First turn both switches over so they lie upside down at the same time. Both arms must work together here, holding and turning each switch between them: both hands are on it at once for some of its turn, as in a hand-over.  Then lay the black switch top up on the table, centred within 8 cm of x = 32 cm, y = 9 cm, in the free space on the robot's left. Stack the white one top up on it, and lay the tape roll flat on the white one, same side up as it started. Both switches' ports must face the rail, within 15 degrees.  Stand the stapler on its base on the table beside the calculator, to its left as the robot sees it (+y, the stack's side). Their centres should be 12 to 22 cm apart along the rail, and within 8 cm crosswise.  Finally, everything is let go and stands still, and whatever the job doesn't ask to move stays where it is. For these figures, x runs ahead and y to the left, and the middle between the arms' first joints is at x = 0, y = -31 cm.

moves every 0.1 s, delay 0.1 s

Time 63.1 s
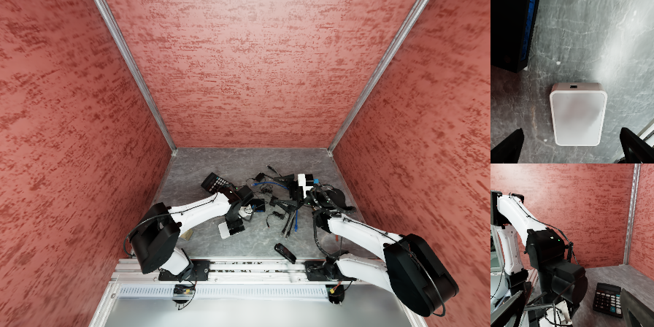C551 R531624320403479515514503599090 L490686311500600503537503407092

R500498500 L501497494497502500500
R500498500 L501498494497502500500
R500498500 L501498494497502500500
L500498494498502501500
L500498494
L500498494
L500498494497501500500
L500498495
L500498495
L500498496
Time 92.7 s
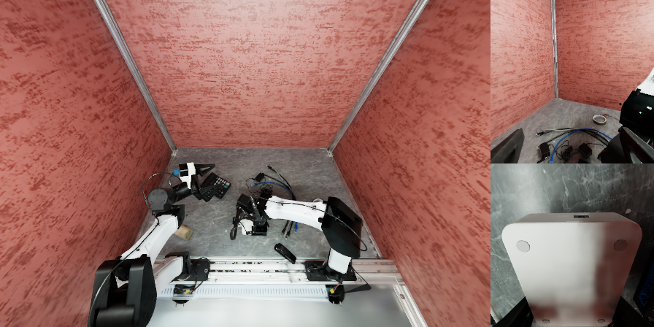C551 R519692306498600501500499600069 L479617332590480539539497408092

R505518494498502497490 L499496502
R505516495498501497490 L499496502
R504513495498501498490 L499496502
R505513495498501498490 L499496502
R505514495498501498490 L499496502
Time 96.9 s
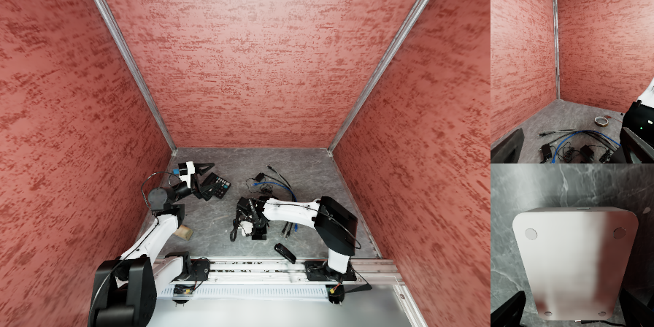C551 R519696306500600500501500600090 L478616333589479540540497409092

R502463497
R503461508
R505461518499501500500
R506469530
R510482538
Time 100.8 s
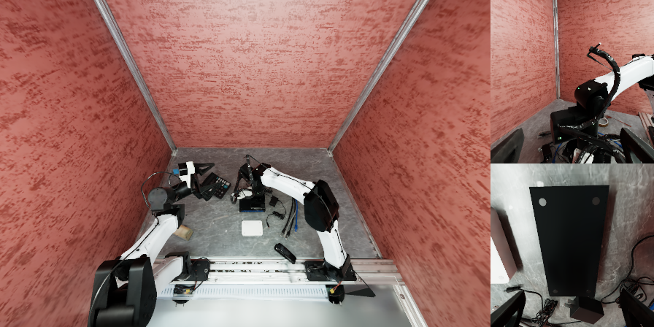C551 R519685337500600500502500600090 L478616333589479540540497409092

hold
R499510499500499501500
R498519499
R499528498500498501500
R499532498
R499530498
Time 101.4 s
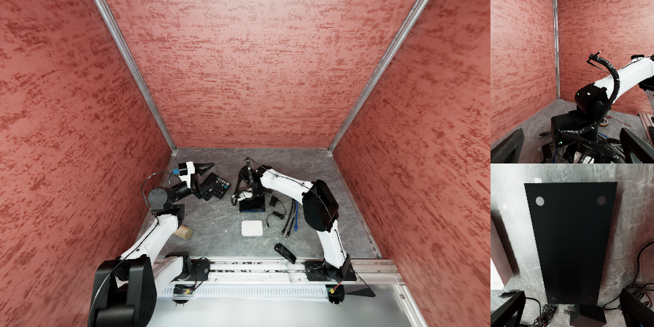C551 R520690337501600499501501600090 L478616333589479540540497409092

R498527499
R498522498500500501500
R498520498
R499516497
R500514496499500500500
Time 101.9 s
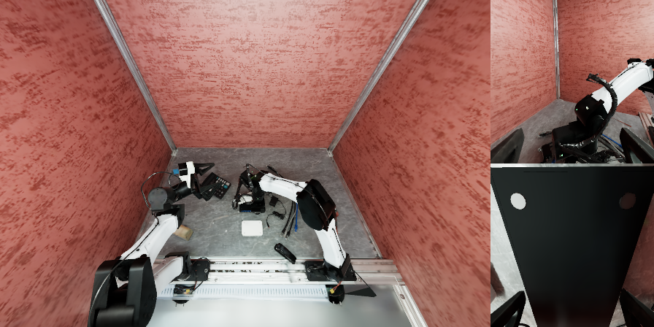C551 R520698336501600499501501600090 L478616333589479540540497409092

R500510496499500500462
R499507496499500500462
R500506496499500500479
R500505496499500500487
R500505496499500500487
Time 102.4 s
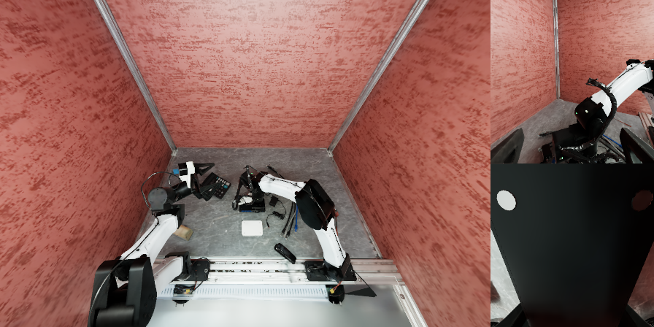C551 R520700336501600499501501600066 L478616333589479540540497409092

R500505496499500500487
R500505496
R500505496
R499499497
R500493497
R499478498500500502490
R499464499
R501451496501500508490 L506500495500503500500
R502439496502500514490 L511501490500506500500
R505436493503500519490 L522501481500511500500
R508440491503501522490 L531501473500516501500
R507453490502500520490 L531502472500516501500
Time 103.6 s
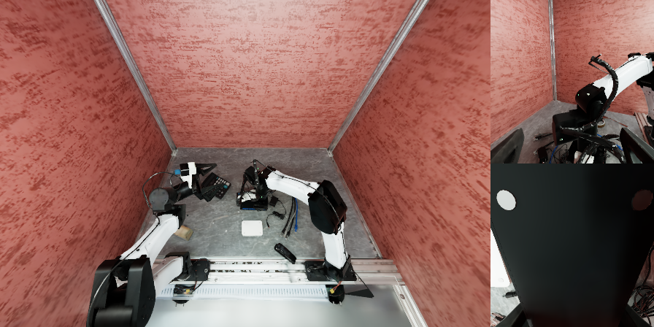C551 R523687334492600498502503600066 L482615330591478535535497407092

R503459490502499521490 L531503469500517501500
R500459492503499523490 L533503467499517501500
R499459492504499523490 L532505468499517501500
R500451492504499526490 L530505469499516501500
R500446490505498529490 L527507473498515501500
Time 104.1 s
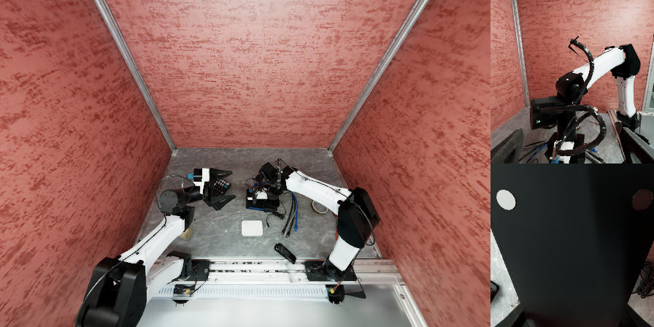C551 R528678329475597496503505600067 L494614320596478516516498401092

R501443488505498531490 L522507478498512501500
R500441486505498533490 L516507485498509501500
R494440485505497534490 L509506493498505501500
R490441485505497534490 L505506497498503501500
R485440484504497534490 L503504497
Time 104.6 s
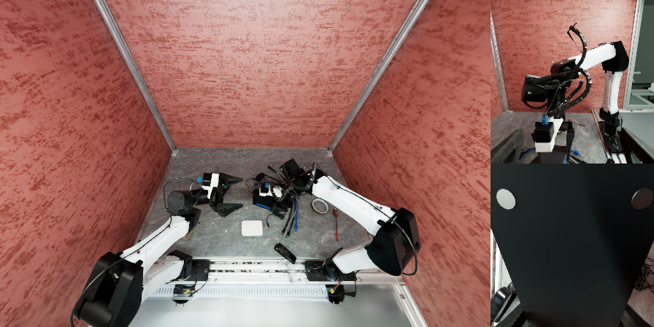C551 R533661323444583499505505600067 L501615312598478502501497400092

R482439484504497534490 L503504497
R477438484504498535490 L503504497
R473437484504498535490 L503504497
R469436484504499535490 L502504497
R467437486504498533490 L502504497
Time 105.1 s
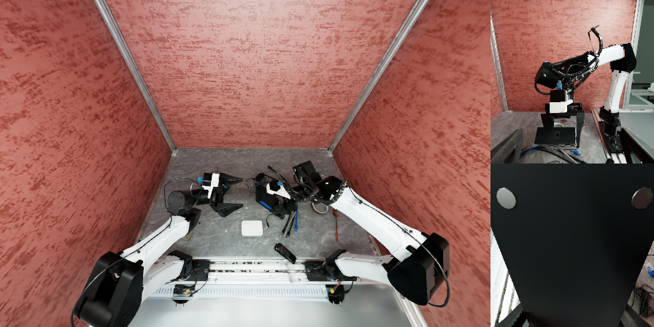C551 R529647317420561500505506600067 L501615312598478502501497400092

R470443488505498528490 L502504497
R473447491505498525490 L502504497
R477451493506498522490 L502504497
R480454493506498520490 L502504498
R483456493507498518490 L502504498
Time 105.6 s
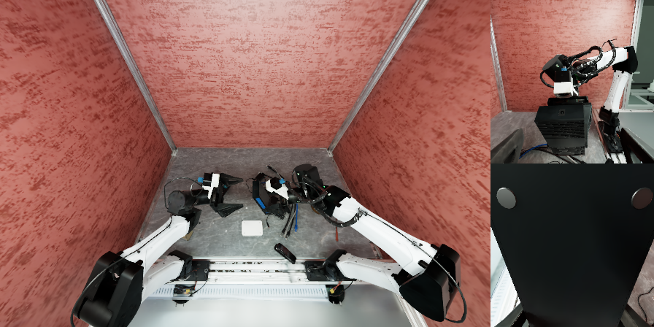C551 R520638314409541501505508600067 L501615312598478501501497400092

R485458493507498517490 L501504499
R488460493508498516490 L501503499
R489461493508498515490 L501503499
R490461493508498514490 L501503499
R490461493508498514490 L501503500
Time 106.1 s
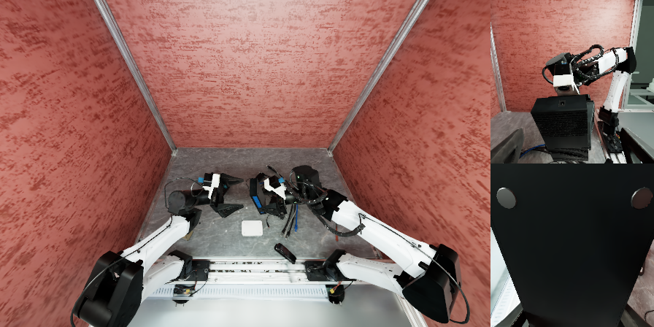C551 R516634313405533501505509599067 L502615312598478501500497400092

R492463493508499513490 L500503500
R495466494508499512490 L500503500
R497468495509499510490 L500503500
R498469497509499510490 L500504500
R498470496509499509490 L500503500
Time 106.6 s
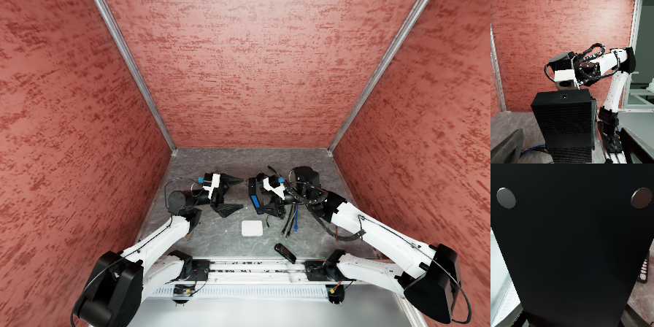C551 R514632312404528501504510599067 L502615312598478501500497400092

R498470496509499509490 L500503500
R498471496509499509490 L500503499
R498471496509499509490 L500503499
R498472496509499508490 L500503499
R499472496508499508490 L500503499
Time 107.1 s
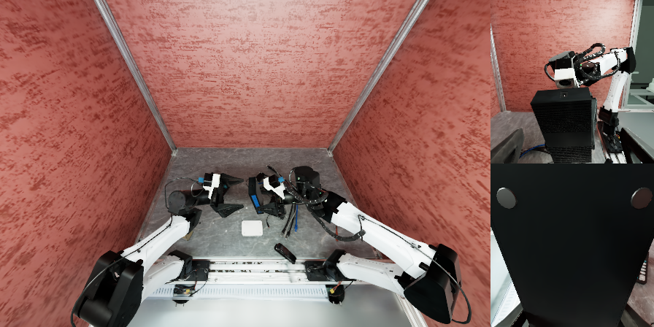C551 R514631312404528501504510599067 L502615312598478501500497400092

R499472496508499508490 L500503499
R499472496508499508490 L500503499
R499472496508499508490 L500503499
R499472496508499508490 L500503499
R498474496508499508490 L500503500
R498480498507499506490 L500503500
R498487500505499504490
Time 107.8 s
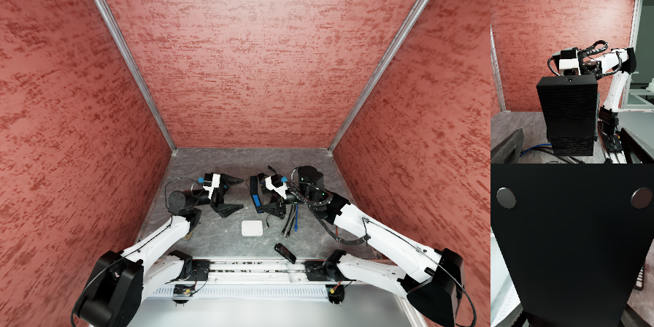C551 R514627311403524502503505600067 L502615312598479501500497400092

R498493501503500502490
R498493501502500502490
R498493501502500502490
R499493501502500502490
R499494501502500502490
R499494501502500502490
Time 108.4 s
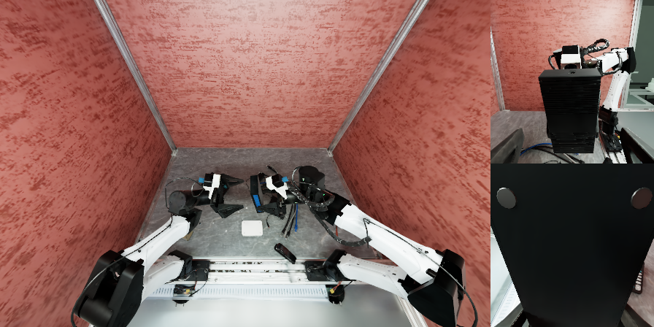C551 R514626311403523502503505600067 L502616312598479501500496400092

R499494501503500502490
R499494501502500502490
R499494501
R499494501 L508498504499498499500
R499495501 L516497509498496497500
R499495501 L521495510498496498500
R499495501 L522493511499495498500
R499496501 L520488510501495499500
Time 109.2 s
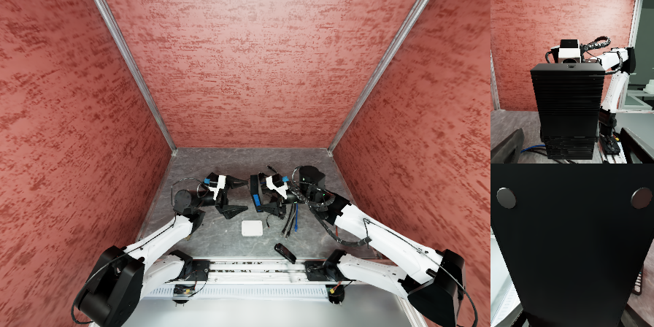C551 R514625311402522502503504600067 L506617311598479500498494400092

R499496501 L519486508502495499500
R499496500 L517487508502496499500
R499496500 L515488507501496499500
R499496501 L511489506501497499500
R499496501 L508489505502497498500
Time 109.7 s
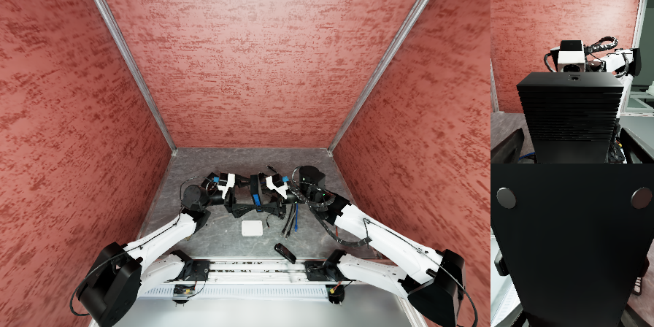C551 R514625311402522502503504600067 L513616311598479501499493400092

R499496501 L505489505502497498460
R499496501 L503489504503498498460
R499496501 L502488503503498498480
R499496501 L502488503503498498487
R499496501 L502488503503498498487
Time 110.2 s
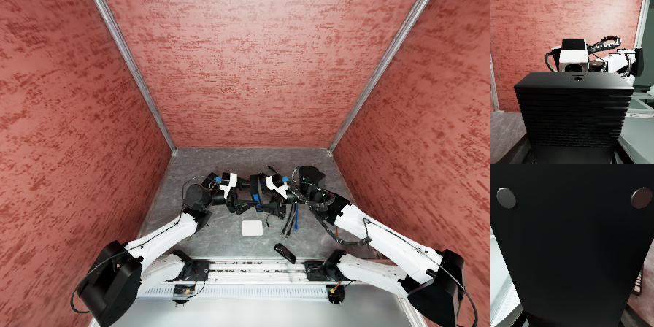C551 R514625311402522502503504600067 L514616312598479501500493400067

R499496501 L502488503503498498487
R499496500502500505490 L503488503503498502490
R498496501502500509490 L504489503503498506490
R496497500502500516490 L505491503503498514490
R494499500501499521490 L505494503502498520490
R493499500501499525490 L505496502501498524490
R492500499500499526490 L505499502501498525490
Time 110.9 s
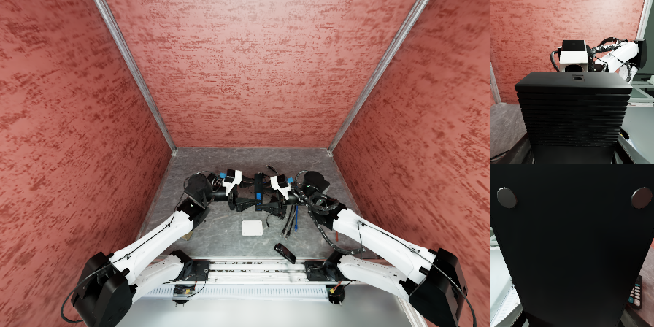C551 R513623312400505504504502600067 L516614312600493500500495400067

R492503498500498522490 L504502501501498522490
R494504496500499518490 L504502499501498519490
R495504495500499511527 L503501498501499512490
R496504495500499506527 L503500498500499507490
R497505497499500502519 L501500499501500503490
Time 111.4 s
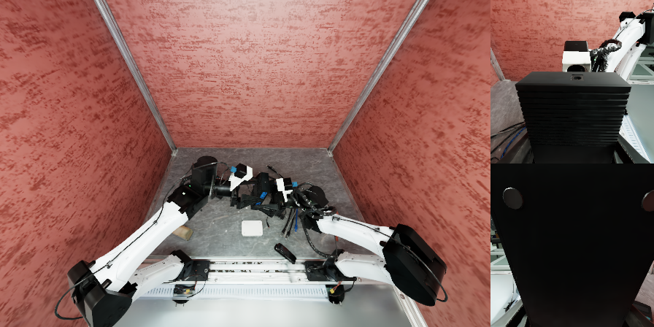C551 R512622311402479501501500600081 L517615313598518502503496400067

R500511504496502499500 L500495499
R500511505496503498500 L500493498
R500511505497503498500 L500493498
R509514505497503498500 L492492498
R519516505497503498500 L484491498
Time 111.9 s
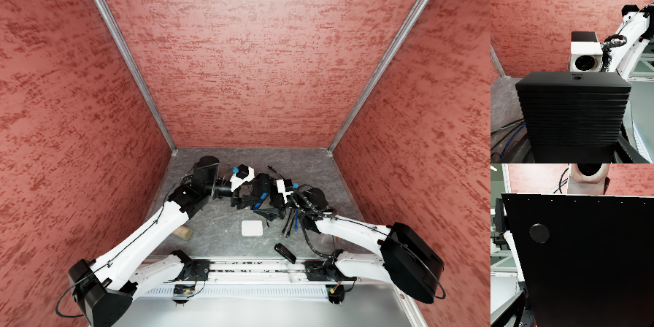C551 R511621310403477499499500600090 L517616313598520503503496400067

R525521504497503495500 L473499501501501504490
R526522504497503492500 L464504504502501508490
R522523501496501490500 L464505502504502509490
R512530501495501485500 L465512500503504511490
R504540505492502481500 L468521496501507513490
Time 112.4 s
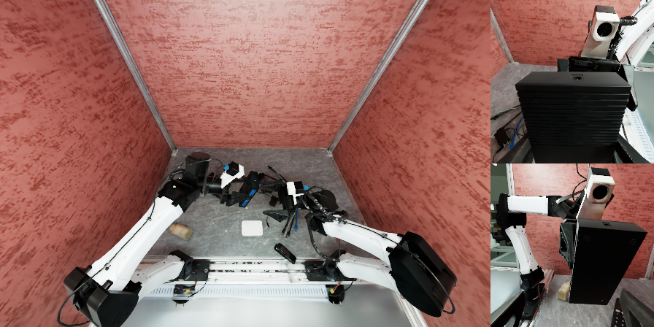C551 R520621309402479499500495600091 L506620318595530508509496400067

R499547506490503477500 L467525496500508514490
R498542509490503480500 L476516492500508509490
R498540509491504480500 L475515491500508509490
R499541508492504479500 L473516493501507510490
R500542506493504477500 L467519499501505512490
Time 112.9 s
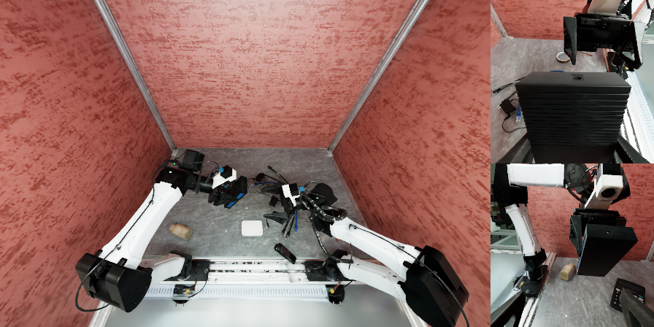C551 R520628308400496499499497600091 L495630321588548504506497400067

R501537505494504481500 L475515497500504509490
R501539504493504480500 L476515496500504510490
R501542503493504478500 L474516497500504511490
R501542503494504476500 L468519502500503513490
R502538502494504480500 L475515500499503509490
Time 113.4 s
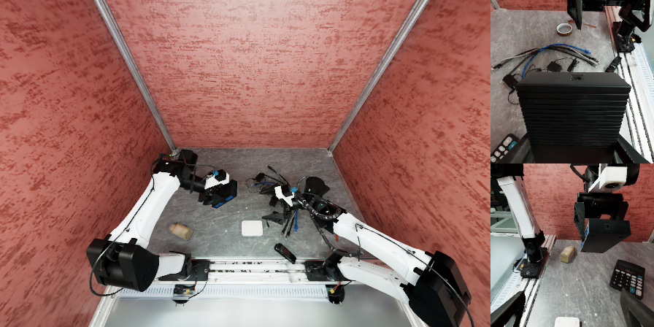C551 R519634309401513500499497600091 L483639324578562503504499400067

R503543501493504478500 L476516499498503510490
R504546501493504477500 L474516500499503511490
R503545501494503475500 L469520502498502513490
R505539500494503479500 L476515501498502509490
R506541499494503478500 L476516500498502510490
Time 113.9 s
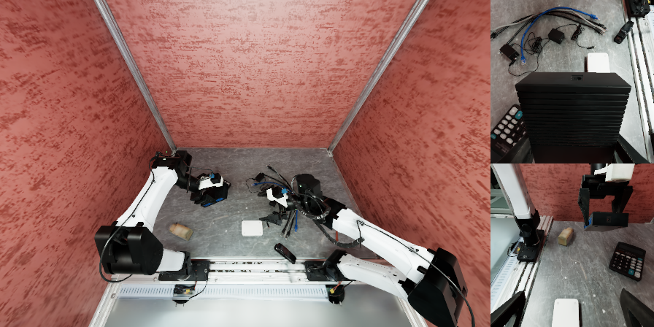C551 R517640310405531501500497600091 L471649328566575503503501400067

R508542498494503477500 L474517501498502511490
R507543498495502475500 L468521503497501513490
R508538498495502478500 L475517501497501510490
R509539497495502478500 L475518502498501510490
R510540496495502476500 L473519503498501511490
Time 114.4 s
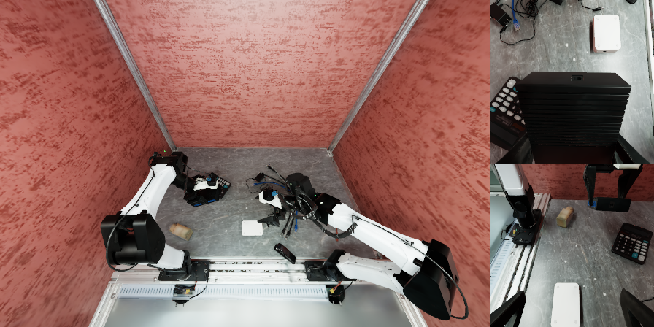C551 R516647310412547502501498600091 L461658331553585502502501400067

R510541496495502474500 L468525504497500513490
R511536496496502478500 L475521501497500510490
R513537495496502478500 L475522500497500511490
R513538495496502476500 L473524500497501512490
R512539495496502474500 L468529502496500514490
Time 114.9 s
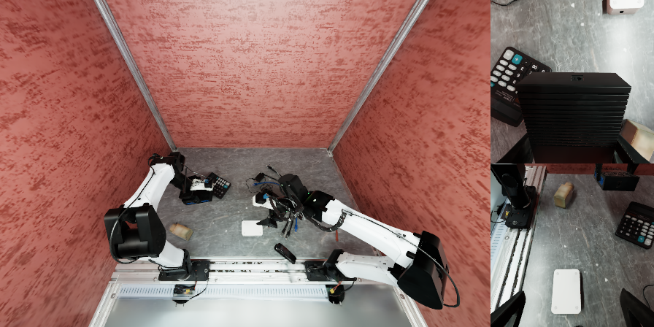C551 R516654310422562502501498600091 L450665335538593504501504400067

R513534495496502478500 L475524499495500511490
R516535494496502477500 L474524500496500511490
R517536494496502476500 L472524500497500512490
R515538494496501473500 L466529501496500514490
R516534494496501477500 L474524499496500511490
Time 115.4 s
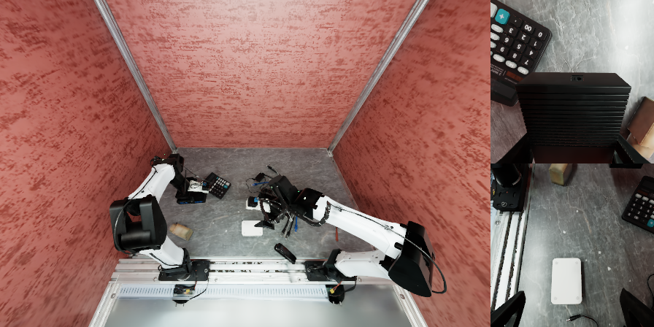C551 R514659309432574503502498600091 L440674339523597504500504400067

R518535494496501475500 L475526499496500511490
R519537493496501473500 L475528499497500511490
R518537492496501473500 L475528499496500510490
R520540491496501470500 L478532498496499508490
R523539492496502469500 L484531497497500506490
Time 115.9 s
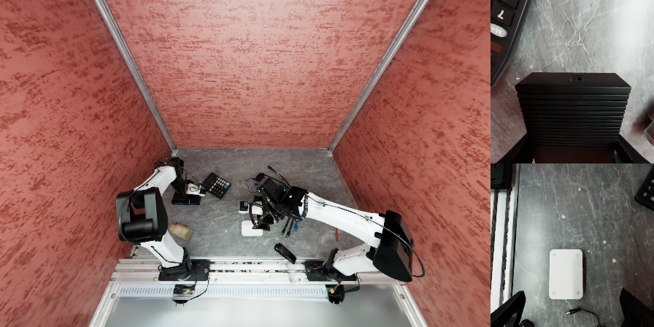C551 R512668309450586502500497600091 L429685342505600503500503400067

R523535493496502471500 L489528495497500504490
R526535492496503471500 L493524494497500502490
R528533492496503471500 L496521495
R527531491496502472500 L498519493
R527527491496502474500 L499516491497499499490
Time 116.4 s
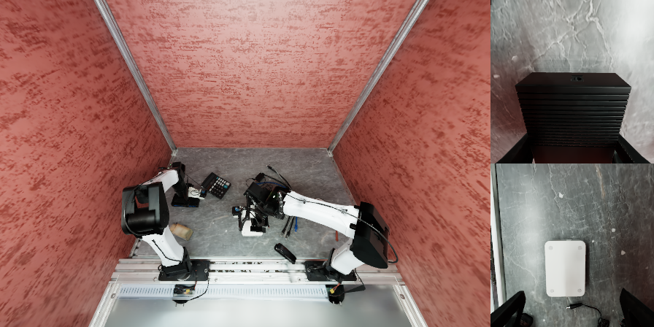C551 R511676309469595503500497600091 L426695343500600503499503400067

R528524491496502476500 L500512491497499499490
R528522491496502477500 L500509490497499499490
R528522491496501478500 L500509490496499499490
R528522490496501478500 L500510488495499499490
R529520490496501479500 L500510487495499499490
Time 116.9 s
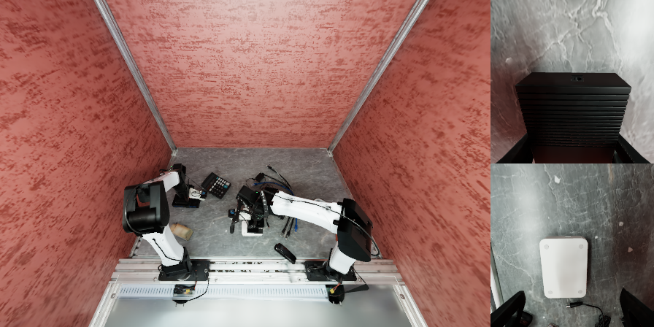C551 R511681309482598503501497600091 L426697344499600505499505400067

R528518490496501479500 L501510487494499499490
R528515491496501482500 L500509486494499499490
R528513491496501483500 L500509486494499499490
R529512491496500484500 L500509486494499499490
R529512491495500485500 L501509486494499499490
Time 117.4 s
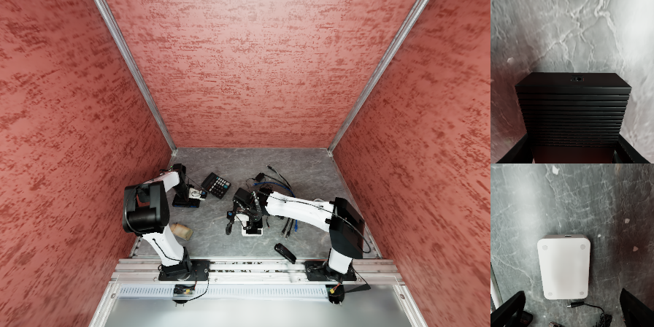C551 R511683309487599503501497600091 L426697344499600505499505400067

R528512491495500485500 L501509486494499499490
R528512490495500486500 L501509486494499499490
R527512491495500486500 L500509486494499499490
R527512491496500486500 L501509486494499499490
R528512491496500485500 L501509486494499499490
R528512491496500485500 L500509486494499499490
R527512491495500486500 L501509486494499499490
R527512491495500486500 L501509486494499499490
R527512491495500486500 L501509486494499499490
R527512491496500486500 L501509486494499499490
R527512491496500486500 L500509486494499499490
R528512491496500486500 L500509486494499499490
R527512491496500486500 L501509486494499499490
R527512491496500486500 L501509486494499499490
R527512491495500486500 L501509486494499499490
R527512491495500486500 L501509486494499499490
R527512491495500486500 L501509486494499499490
R527512491496500486500 L501509486494499499490
R528512491496500485500 L501509486494499499490
R526511491496500487500 L501509486494499499490
R524509491496500488500 L501509486494499499490
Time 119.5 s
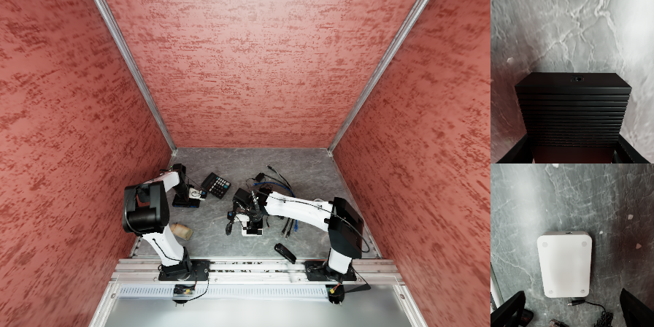C551 R512683309490599503501497600091 L426697344499600505499505400067

R523509491496500488500 L501509486494499499490
R523509491496500488500 L501509486494499499490
R523509491496500488500 L501509486494499499490
R522508491496500489500 L501509486494499499490
R522508491496500489500 L501509486494499499490
R520507492496500490500 L501509486494499499490
R519507492496500491500 L501509486494499499490
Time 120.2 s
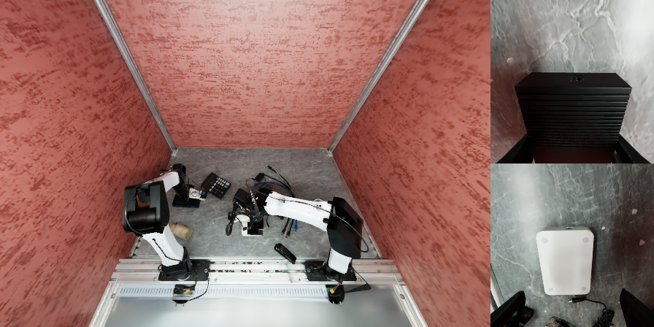C551 R513684308492600502501498600091 L426697344499600505499505400067

R518506492496500491500 L501509486494499499490
R518506492496500491500 L501509486494499499490
R518506492496500491500 L501509486494499499490
R517506493497500492500 L501509486494499499490
R517505493497500492500 L501509486494499499490
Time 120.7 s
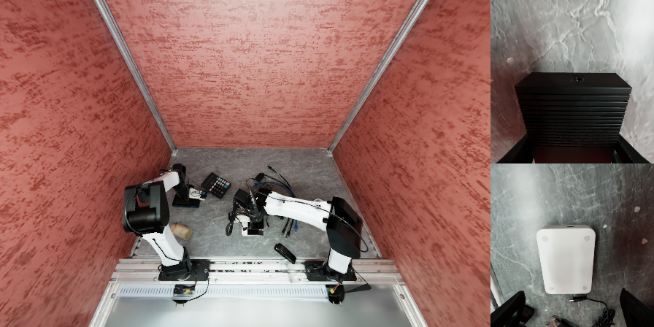C551 R514684308493600502501498600091 L426697344499600505499505400067

R517505493497500492500 L501509486494499499490
R516505493497500492500 L501509486494499499490
R516505493497500492500 L501509486494499499490
R516505493497500492500 L501509486494499499490
R516505493497500492500 L501509486494499499490
R516505493497500492500 L501509486494499499490
R515505493497500493500 L501509486494499499490
R512504494497500495500 L501509486494499499490
R508503496498500497500 L501508487494499499490
R506502497498500497500 L501508488495499499490
R506502497 L501508488495499499490
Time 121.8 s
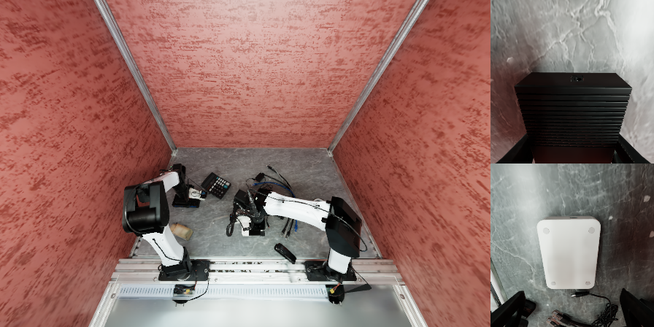C551 R516685307498600501501499600091 L426698344500600505499505400067

R505502497 L501508488495499499490
R504501498 L501508488495499499490
R503501499 L501508488495499499490
R503501499 L501508488495499499490
R503510499500499500500 L501502489495499499527
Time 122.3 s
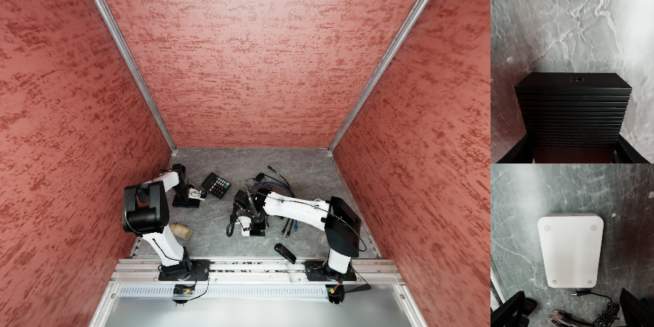C551 R517685307499600500501500600091 L425698344500600505499505400067

R504520500 L500496489495500499527
R505528499 L500490490495500499518
R504530500 L501484492496499499500
R502528501 L501477494
R502525501500500500500 L501470496
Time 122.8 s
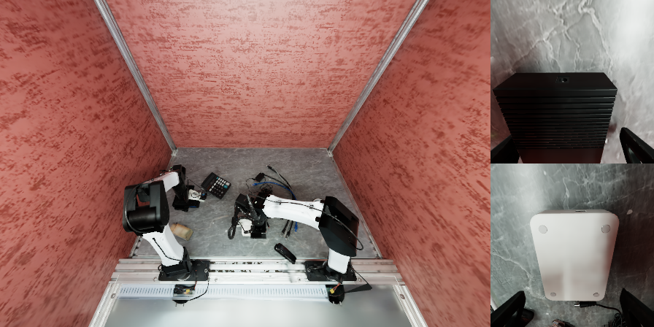C551 R518691306500600499501501600091 L425698342499600501499501400092

R502521500 L502461498
R503519500 L502454500502499498500
R504515499 L509454507506496495500
R505512499499499499500 L516458511509493492500
R504508499499499499463 L526466516513489487500
